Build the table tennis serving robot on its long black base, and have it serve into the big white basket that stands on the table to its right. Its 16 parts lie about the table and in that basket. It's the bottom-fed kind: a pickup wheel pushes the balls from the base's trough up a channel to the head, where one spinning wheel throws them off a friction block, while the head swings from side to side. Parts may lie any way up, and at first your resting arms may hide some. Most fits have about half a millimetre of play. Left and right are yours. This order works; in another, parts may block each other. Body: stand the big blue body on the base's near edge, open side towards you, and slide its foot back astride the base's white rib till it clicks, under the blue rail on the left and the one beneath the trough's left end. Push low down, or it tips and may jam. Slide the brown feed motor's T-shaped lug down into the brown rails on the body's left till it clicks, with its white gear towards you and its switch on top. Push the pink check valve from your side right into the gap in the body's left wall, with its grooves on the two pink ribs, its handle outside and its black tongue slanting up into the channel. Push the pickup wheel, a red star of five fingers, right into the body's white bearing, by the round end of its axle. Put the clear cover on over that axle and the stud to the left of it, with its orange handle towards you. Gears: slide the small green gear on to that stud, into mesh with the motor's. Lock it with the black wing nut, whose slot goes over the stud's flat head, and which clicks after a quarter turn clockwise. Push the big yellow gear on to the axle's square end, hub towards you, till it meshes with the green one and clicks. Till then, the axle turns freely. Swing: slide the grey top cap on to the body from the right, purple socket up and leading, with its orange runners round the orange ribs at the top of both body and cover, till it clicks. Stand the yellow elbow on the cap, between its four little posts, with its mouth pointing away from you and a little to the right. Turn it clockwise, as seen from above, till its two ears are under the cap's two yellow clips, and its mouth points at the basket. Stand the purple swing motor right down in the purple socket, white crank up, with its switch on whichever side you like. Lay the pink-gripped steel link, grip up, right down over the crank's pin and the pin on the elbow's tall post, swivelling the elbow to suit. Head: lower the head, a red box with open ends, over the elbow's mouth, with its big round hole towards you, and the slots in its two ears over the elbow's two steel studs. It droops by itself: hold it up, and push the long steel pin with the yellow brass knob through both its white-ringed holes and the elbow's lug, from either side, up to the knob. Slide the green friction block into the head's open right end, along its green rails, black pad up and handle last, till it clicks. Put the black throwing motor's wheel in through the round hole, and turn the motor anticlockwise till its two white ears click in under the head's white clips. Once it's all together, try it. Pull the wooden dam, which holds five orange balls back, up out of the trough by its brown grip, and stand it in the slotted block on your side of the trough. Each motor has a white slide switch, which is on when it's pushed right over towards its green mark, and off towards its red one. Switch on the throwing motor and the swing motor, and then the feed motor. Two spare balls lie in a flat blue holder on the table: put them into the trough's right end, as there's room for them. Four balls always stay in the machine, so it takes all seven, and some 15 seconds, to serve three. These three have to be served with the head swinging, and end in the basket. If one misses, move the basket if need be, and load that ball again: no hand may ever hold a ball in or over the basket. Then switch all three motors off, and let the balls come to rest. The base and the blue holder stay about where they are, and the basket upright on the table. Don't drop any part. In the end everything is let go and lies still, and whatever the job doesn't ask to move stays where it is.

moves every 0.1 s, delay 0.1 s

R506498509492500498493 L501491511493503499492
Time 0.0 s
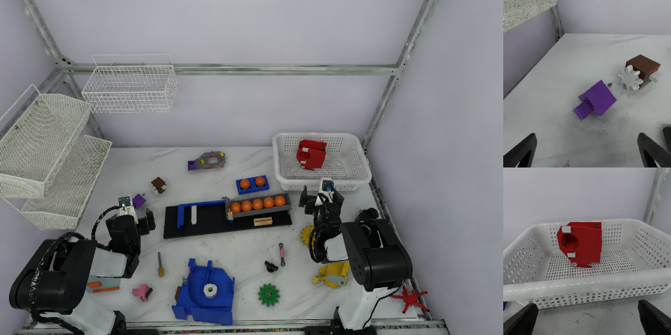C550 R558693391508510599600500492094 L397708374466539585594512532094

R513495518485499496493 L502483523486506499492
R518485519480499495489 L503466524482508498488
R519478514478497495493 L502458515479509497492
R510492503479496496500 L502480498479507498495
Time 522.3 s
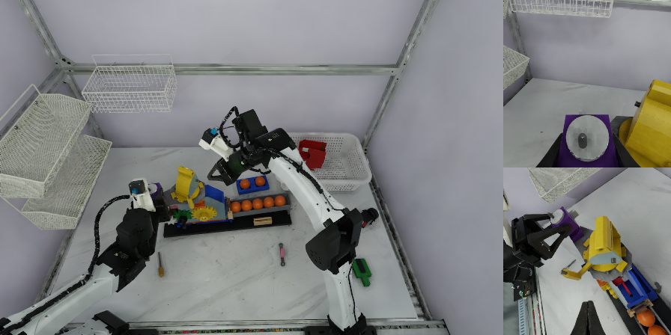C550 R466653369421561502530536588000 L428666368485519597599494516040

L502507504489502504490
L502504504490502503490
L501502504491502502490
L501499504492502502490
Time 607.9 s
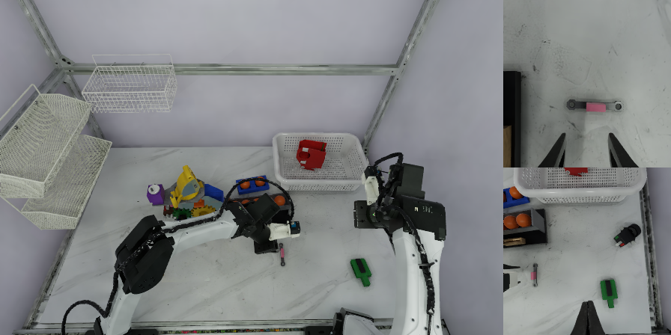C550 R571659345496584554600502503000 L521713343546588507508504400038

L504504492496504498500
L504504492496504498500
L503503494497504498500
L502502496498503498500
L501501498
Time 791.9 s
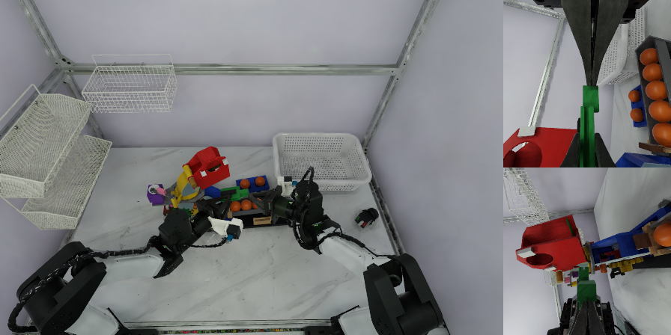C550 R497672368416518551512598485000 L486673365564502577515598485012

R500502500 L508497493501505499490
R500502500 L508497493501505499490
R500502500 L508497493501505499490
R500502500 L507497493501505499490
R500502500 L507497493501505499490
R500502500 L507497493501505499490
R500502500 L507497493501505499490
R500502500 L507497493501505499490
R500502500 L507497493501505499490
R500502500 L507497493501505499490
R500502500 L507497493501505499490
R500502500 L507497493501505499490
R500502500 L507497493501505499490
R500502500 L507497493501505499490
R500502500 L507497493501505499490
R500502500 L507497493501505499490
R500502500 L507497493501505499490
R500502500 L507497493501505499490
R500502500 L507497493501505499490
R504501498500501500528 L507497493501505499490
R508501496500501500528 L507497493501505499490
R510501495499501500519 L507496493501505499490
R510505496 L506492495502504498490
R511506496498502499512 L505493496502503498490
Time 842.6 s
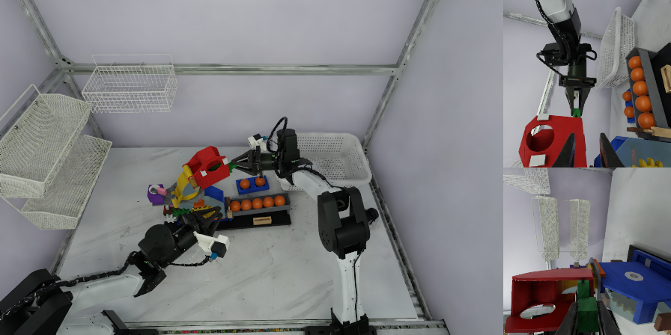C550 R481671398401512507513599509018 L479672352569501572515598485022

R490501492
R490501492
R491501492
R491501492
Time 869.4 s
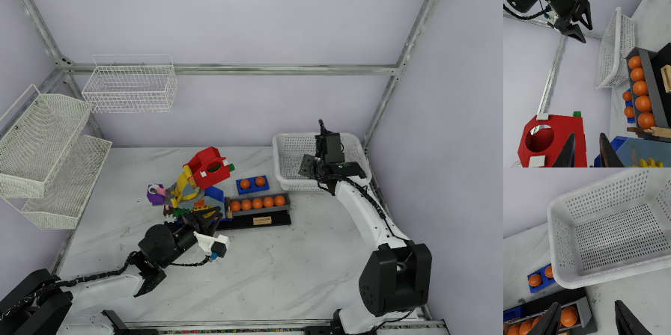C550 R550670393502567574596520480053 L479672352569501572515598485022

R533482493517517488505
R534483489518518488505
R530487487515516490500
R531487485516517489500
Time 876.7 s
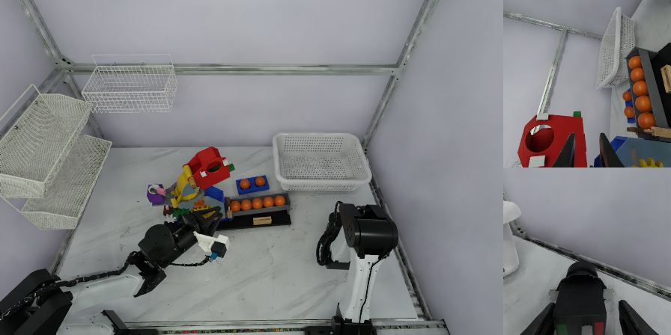C550 R602712371581515557558500418057 L479672352569501572515598485022

R498501506
R498501507
R498501506
R498501506
R498501507
R498501506
R498501507
R498501506
R498501506
R498501506
R498501506
R498501507
R498501506
R499500504
R499500503
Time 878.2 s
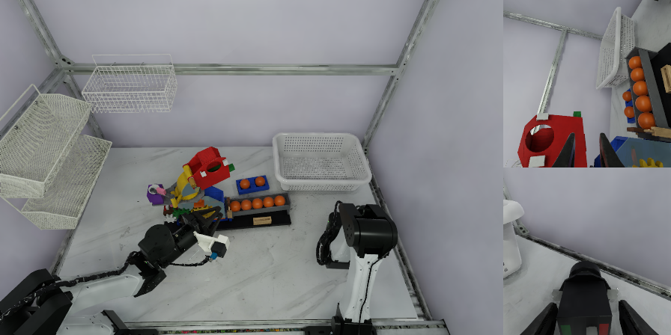C550 R602713372580515558559500419057 L479672352569501572515598485022

R499500503
R499500502500499500460
R499500502500499500460
R500500502500499500460
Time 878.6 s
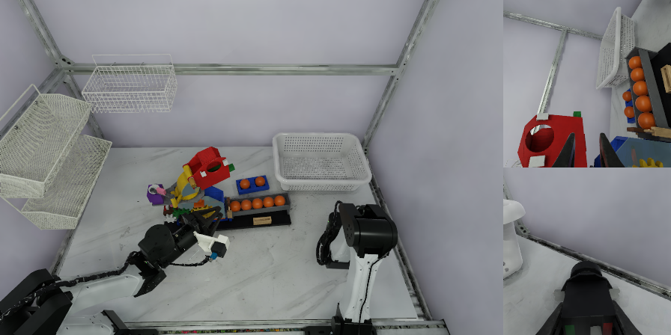C550 R602713373580515558559500419040 L479672352569501572515598485022

R500500502500499501461
R499500502500500501461
R499500502
hold
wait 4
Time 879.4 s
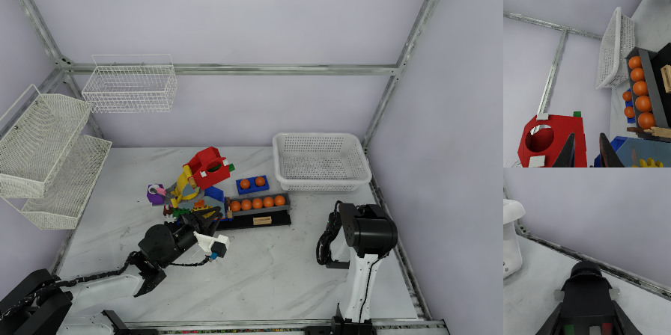C550 R602713373580515558559499419040 L479672352569501572515598485022

hold
hold
hold
hold
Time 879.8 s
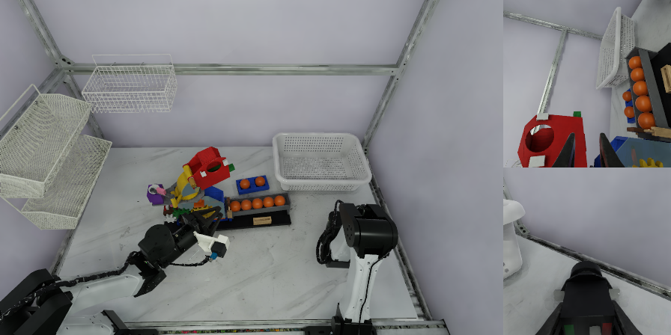C550 R602713373580516558559500419040 L479672352569501572515598485022

hold
hold
R499487499 L485488492496498500500
R498473498500498500490 L470476485493497499500
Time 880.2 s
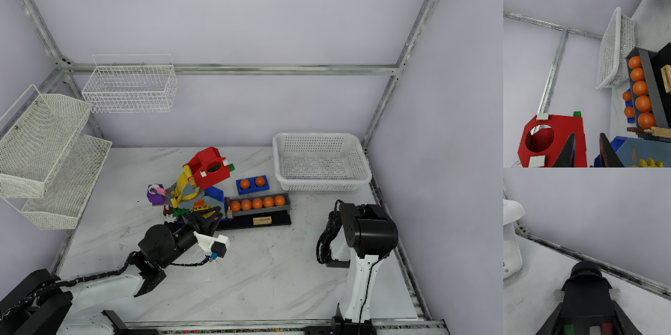C550 R602712373580516558559499419040 L479672352569502573514598484022

R491461497502496500490 L466473491489494498500
R485452498506495500490 L473485502484494498500
R481454499506494501490 L485505514478494501500
R473461498506491502490 L487512517476494501500
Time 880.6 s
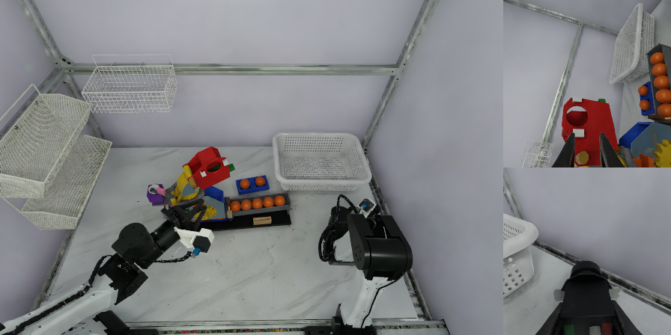C550 R598700373577516562563501422040 L468658351563501578522596481022

R469467495505490502490 L486507514477493500500
R465471493506489503490 L484499513479493498500
R476480495505492502490 L488499507485495498500
R475480497506492503490 L486498505485494497500
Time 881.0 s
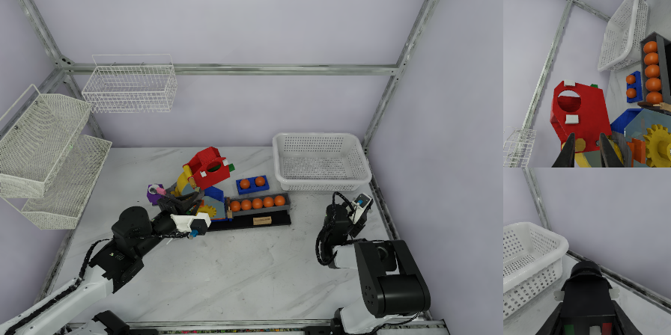C550 R588690371568515572572506431040 L464657356557513581525591467022

R471480498507490503490 L485498503484494497500
R462475498509487504490 L481491505484492496500
R458471501511486505490 L478486503485491495500
R459471504511487506490 L477489500484491495500
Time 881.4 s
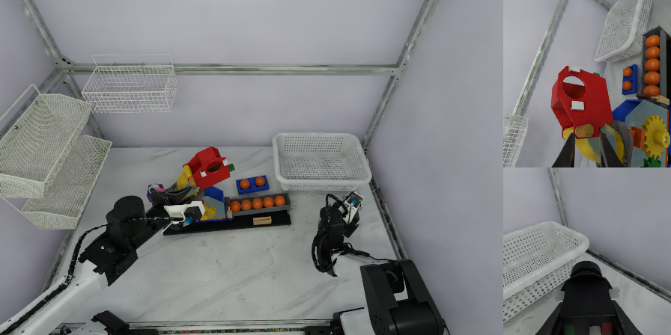C550 R579686370559515579579509439040 L459655358553521582530586459022

R458474506510487506490 L477492498483490495500
R471479506508491505490 L483497497486493496500
R471474507510491506490 L483497495486493496500
R467467508512490507490 L480497493486492496500
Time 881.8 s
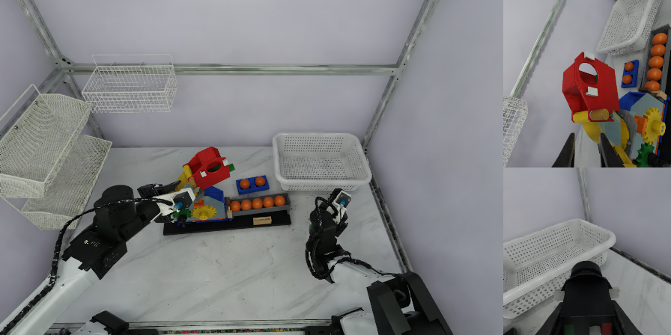C550 R567684370547516587586514451040 L453651358547529584538579452022

R458460509514488509490 L477491492486490495500
R467462509513491508490 L482492493489492496500
R468462506513491509490 L482494490488492496500
R466464503512490509490 L480497489487491496500
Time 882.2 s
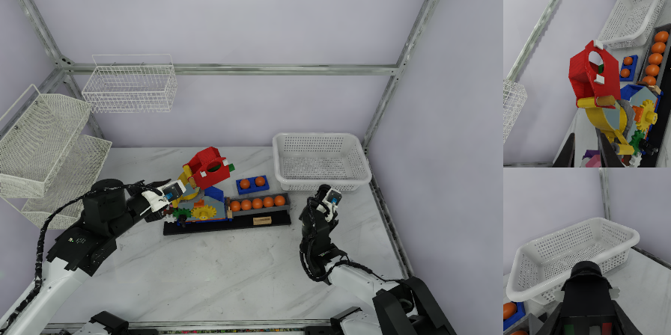C550 R556679371535515593591520463040 L447647357541536584546571447022

R458461502512487510490 L476494487486489496500
R467462503512491509490 L481495489489491496500
R468461502512491510490 L481497488489491496500
R466461499512490510490 L479501487487490496500
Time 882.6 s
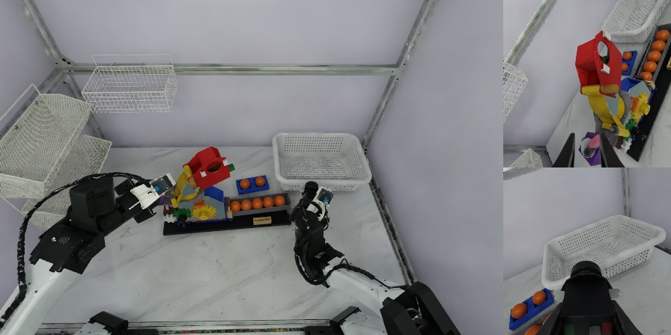C550 R545675370522514596593526475040 L442644354536542583554564445022

R459458496512487511490 L476500486486488495500
R468459498511490510490 L482499488490491496500
R468458496511491511490 L484505490489491496500
R467458493511490512490 L483510492488490496500
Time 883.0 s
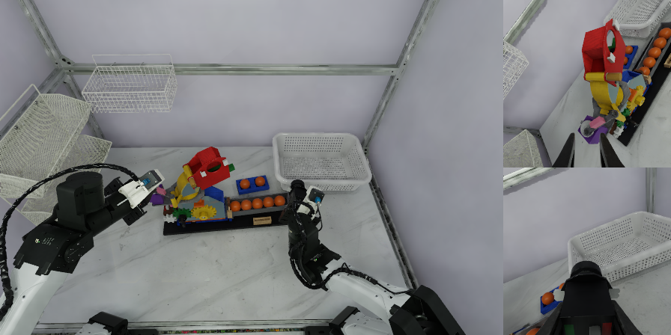C550 R534671368510512599594531487040 L437643351531548582562556444022

R460457489511487513490 L480509493487488495500
R470460493510491512490 L485507495490490496500
R470458493510491512490 L486510496489490496500
R467458491509490513490 L485513497489490496500
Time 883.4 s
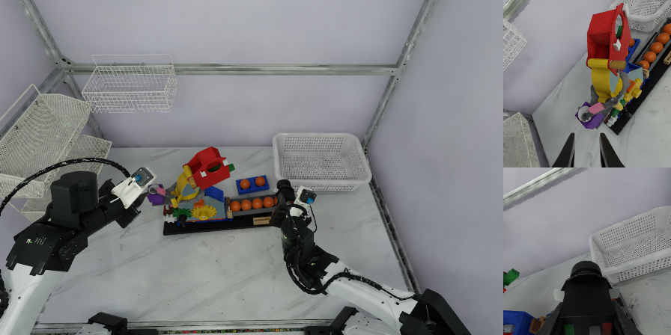C550 R524667364497510599593536499040 L432645350526554580569548446022

R460457487509487514490 L482513498488488495500
R469459491509490513490 L486510498491490496500
R468461493509491513490 L487509497491490496500
R464463493508491513490 L485510496490489495500
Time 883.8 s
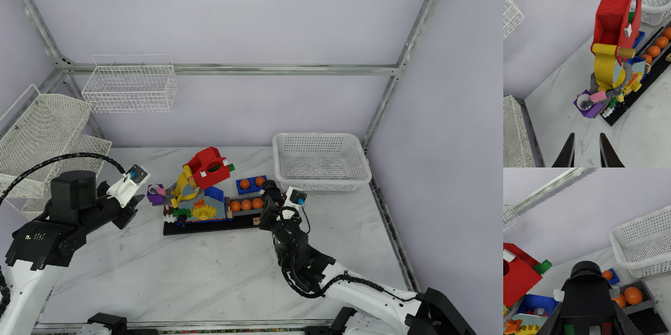C550 R515663361486509599591541510040 L428648350521560578576540449022

R455463492508488514490 L482511497489487495500
R464467495508491513490 L486509497491490496500
R465468496508492514490 L487510496491490496500
R461465496508492515490 L485510494490489496500
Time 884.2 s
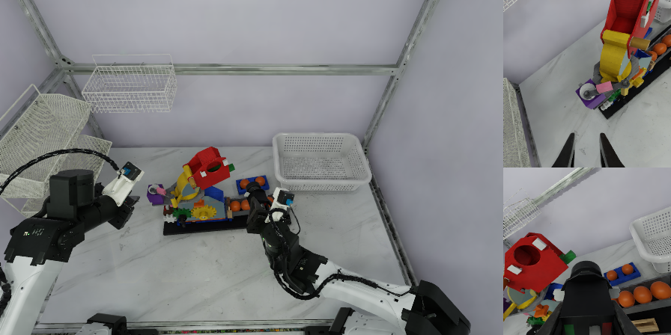C550 R504662358475509596588544519040 L424650349516565575583533454022

R452461495509490517490 L483511494489487495500
R462460497509492517490 L487509495491490496500
R466461508509493516490 L487510494491489496500
R466462518508495516490 L485510493490488496500
